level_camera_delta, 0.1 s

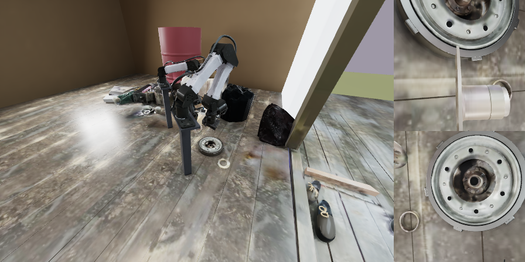R 92 523 786, 4 89 46, 84 22 -49, 55. L -11 621 1014, 25 81 -53, -40 -41 -82, 4. Camera 789, 0 58 82, 100 0 0

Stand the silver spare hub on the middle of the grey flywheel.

R487482525510486497501 L521470473474486513496
